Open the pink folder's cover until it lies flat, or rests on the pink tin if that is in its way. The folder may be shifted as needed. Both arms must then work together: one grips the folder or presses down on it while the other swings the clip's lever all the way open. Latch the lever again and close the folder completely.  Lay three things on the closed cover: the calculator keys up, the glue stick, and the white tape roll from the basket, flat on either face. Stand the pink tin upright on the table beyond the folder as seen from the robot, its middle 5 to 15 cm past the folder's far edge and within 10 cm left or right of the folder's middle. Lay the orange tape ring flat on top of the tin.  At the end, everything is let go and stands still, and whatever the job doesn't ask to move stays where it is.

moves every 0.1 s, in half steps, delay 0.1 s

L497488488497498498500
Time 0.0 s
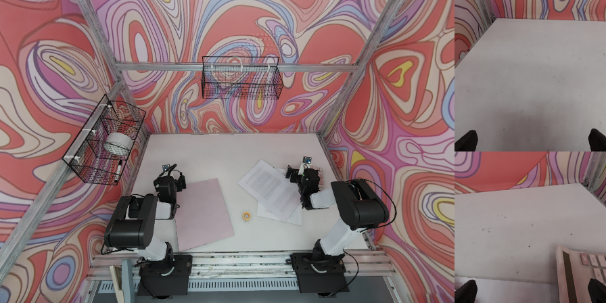C551 R594696386511531594599496489096 L429698373477547585597507522097

L494478475492496497500
L492464465489494494500
L491462460488492493500
L488476457483490492500
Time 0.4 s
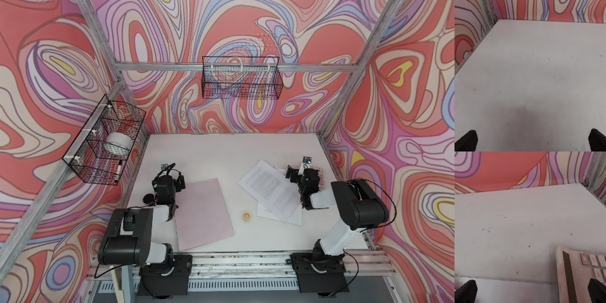C551 R594696386511531594599496489096 L429694370477548585597506523097

L485480458481490492500
L482478458481488492500
L481472457482488491500
L472482445480486490500
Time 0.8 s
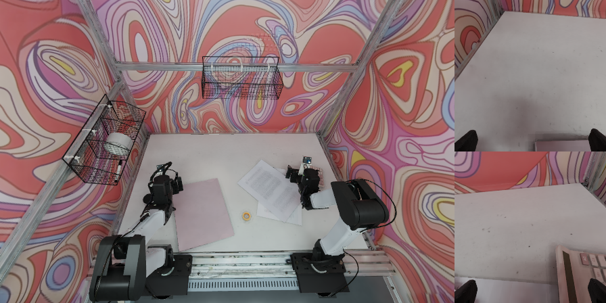C551 R594696386511531594599496489096 L428690363476555580597504526097

L465496432476486489500
L459514422473486486500
L462522422473488486500
L469522430475492486500
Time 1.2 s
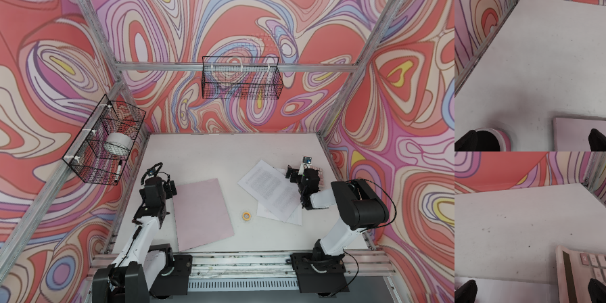C551 R594696386511531594599496489096 L421689353472563572594503535097

L484514452483498489500
L490512461485500490500
L492508468488502493495
L488504467489500494500
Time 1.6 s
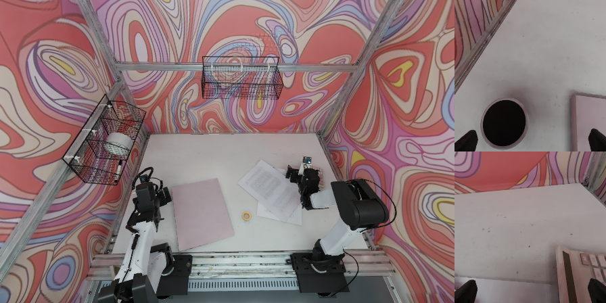C551 R594696386511531594599496489096 L416693344472571564592501540096

L488498473492500497500
L492498478492502497500
L495496483494502498500
L494494488
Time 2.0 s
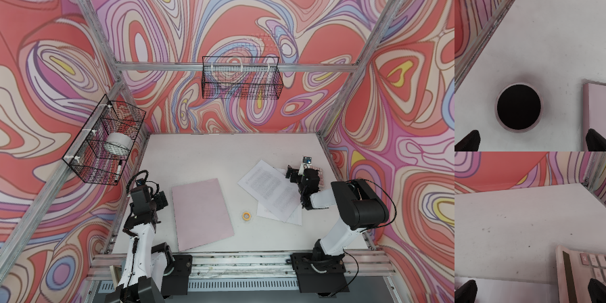C551 R594696386511531594599496489096 L414695339472575559591500542092

L493490489498502499500
L491490488498502499500
L493492489
L498490496
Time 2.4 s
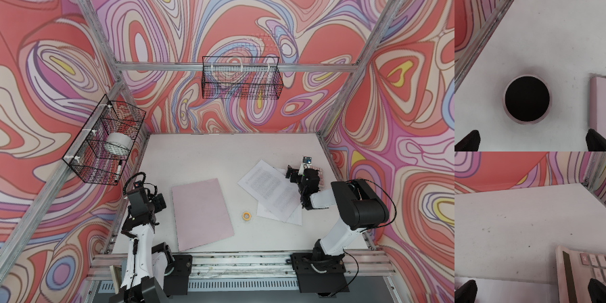C551 R594696386511531594599496489096 L413696337473577557590500543092

L500488500
L500488503
L500488503
L499488504
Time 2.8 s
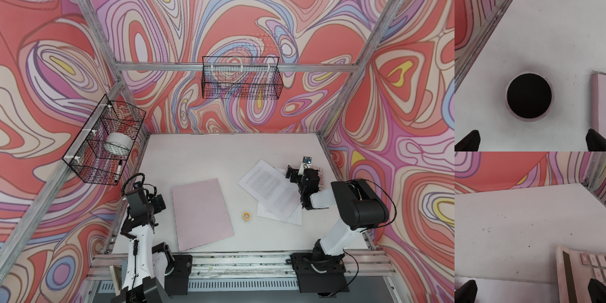C551 R594696386511531594599496489096 L412696336473578557591500542092

L499488504
L499488504
L499486504
L499488504
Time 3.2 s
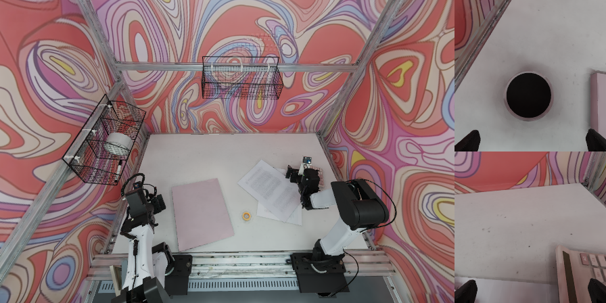C551 R594696386511531594599496489096 L413696336474578557591500541092

L499494502
hold
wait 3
L494526508498498499500
L487550513
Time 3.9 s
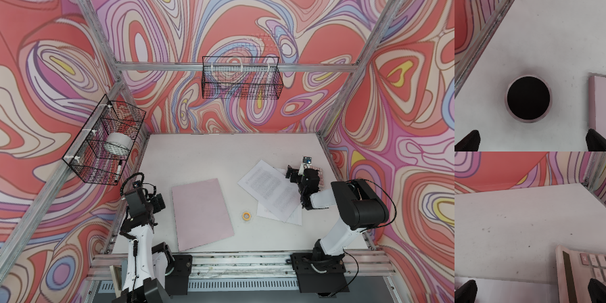C551 R594696386511531594599496489096 L412694337474577558591500541092

L482564519500496500500
L482574519
L488544519
L485522526509498505500
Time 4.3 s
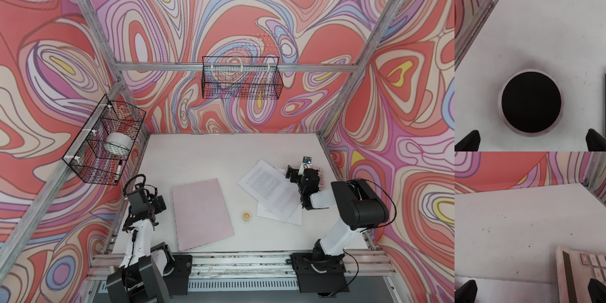C551 R594696386511531594599496489096 L411705338475580554591500542092

L483516528511498506500
L489520517506498502500
L491524511
L491522511
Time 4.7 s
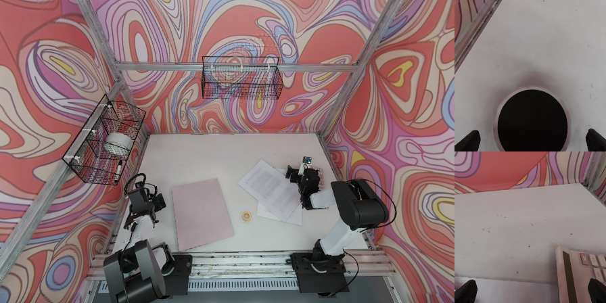C551 R594696386511531594599496489096 L409706342474578556591500542092

L494528511
L499526504
L499522504
L499522504
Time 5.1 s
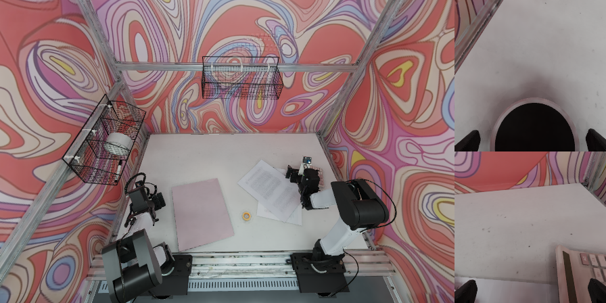C551 R594696386511531594599496489096 L407708344473578557590500543092

L499526504
L498528503
L500522500
L501516498
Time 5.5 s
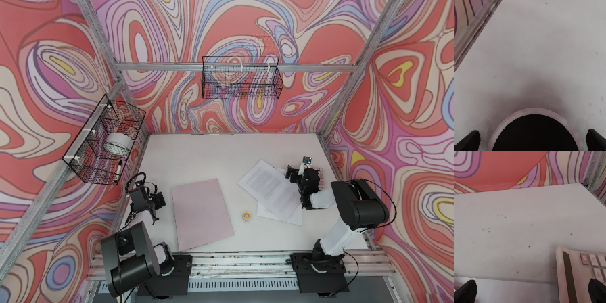C551 R594696386511531594599496489096 L407710346473578557590500543092

L504512495
L503514492500498500495
L505516491498498499495
L505516491498498499492
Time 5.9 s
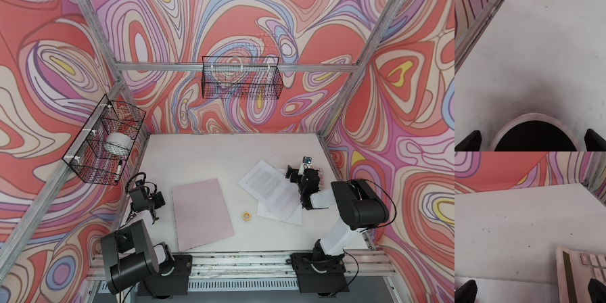C551 R594696386511531594599496489096 L406710347473577558591500543089

L505516491498498499492
L502510494498500499492
L501502498500498500492
L500498500500500500492
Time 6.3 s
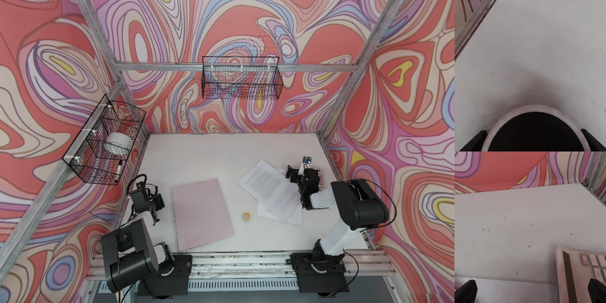C551 R594696386511531594599496489096 L407712345473578557590500543077

L500500500500500500492
L498500499500500500492
L500500500500500500492
L500500500499500502492
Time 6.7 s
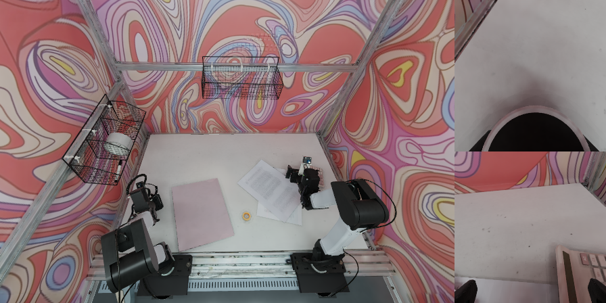C551 R594696386511531594599496489096 L407712346473577557590500543065

L500500500499500502492
L498500499500500500492
L500500500500500500492
L500500500500500500495
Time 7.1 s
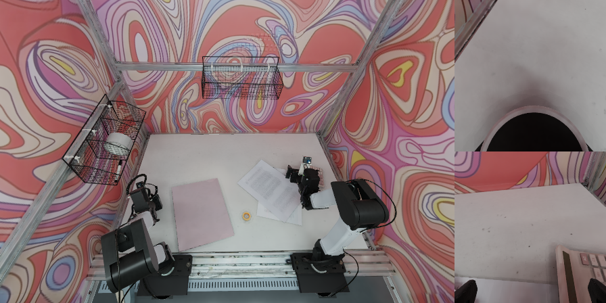C551 R594696386511531594599496489096 L407712346473577557590500543059

L500500500500500500495
L500500500500500500506
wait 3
L500472500
L500444500
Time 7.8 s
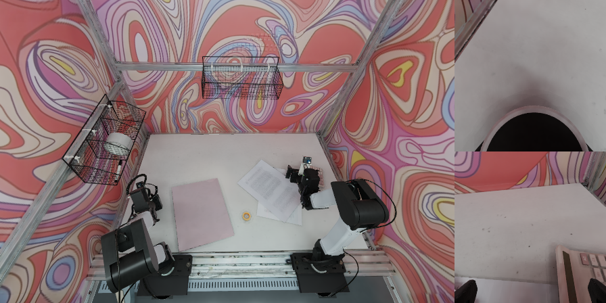C551 R594696386511531594599496489096 L407712345473578557590500543059

L502436530500504500500
L499434566502506501500
L503462561500506500500
L506484563498508499500
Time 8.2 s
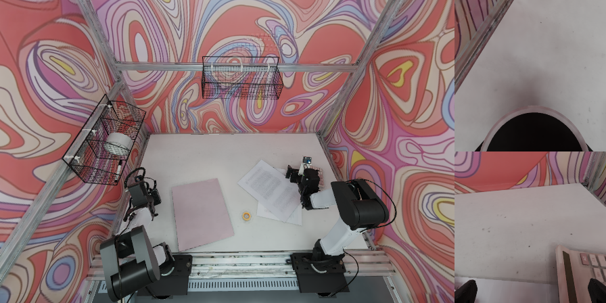C551 R594696386511531594599496489096 L407704351474577559591500541059

L504492569498508499500
L501486592500510500500
L498476580506506502500
L499470583510506503500
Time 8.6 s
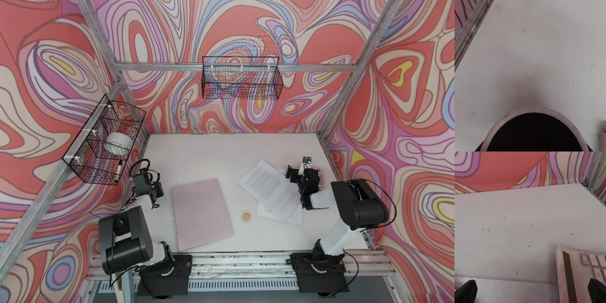C551 R594696386511531594599496489096 L408706360478580556593500536059

L498472587510508503500
L499474606510510503500
L499472586510508503500
L501470587510510503500
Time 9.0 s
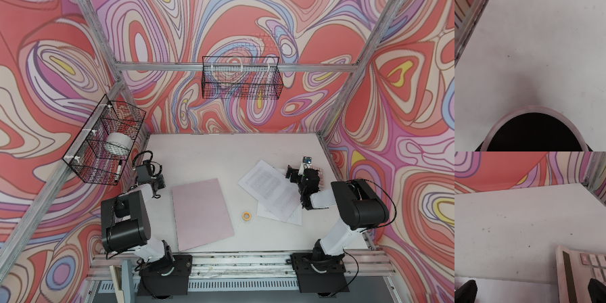C551 R594696386511531594599496489096 L409706371480580557595500532059

L502472591510510503500
L503476604509512502500
L507480579506510502500
L507490566506510502500
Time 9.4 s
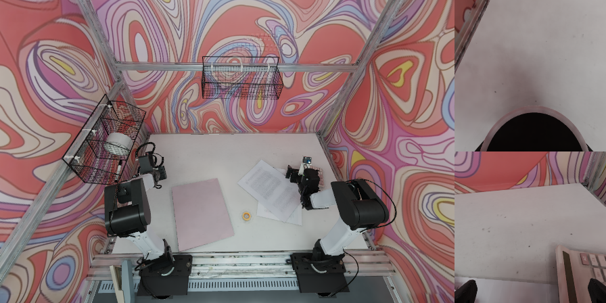C551 R594696386511531594599496489096 L408705384482579559596500529059

L507500556504510501500
L507506556504510501500
L507500549504508501500
L507494543509508502500
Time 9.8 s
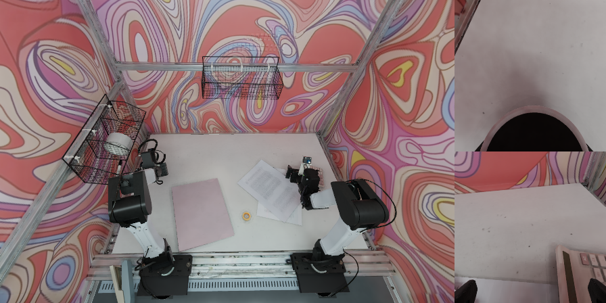C551 R594696386511531594599496489096 L408709389483580558596500528059

L505492539510506503500
L503494535510506503500
L504496534509506502500
L504490531509506502500
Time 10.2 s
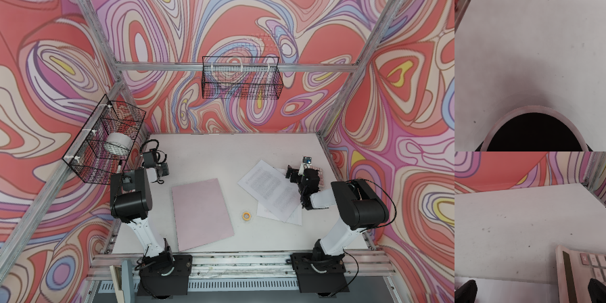C551 R594696386511531594599496489096 L409711391483580558596500527059

L504490531509506502500
L506496528509506502500
L506500525507506501500
L507500521506506502500
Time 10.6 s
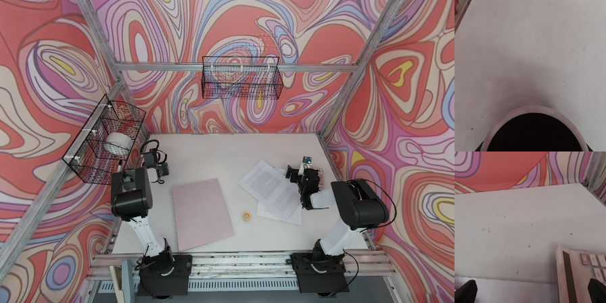C551 R594696386511531594599496489096 L408712393483578560596500527059

L508500516503506500500
L509500515
L509500512
L509500512502506501532
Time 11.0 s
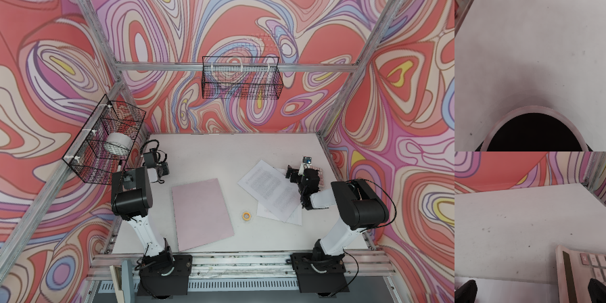C551 R594696386511531594599496489096 L408712394483578561596500527059

L509500512502506501532
L509498512503504500518
L506492512
L501488511
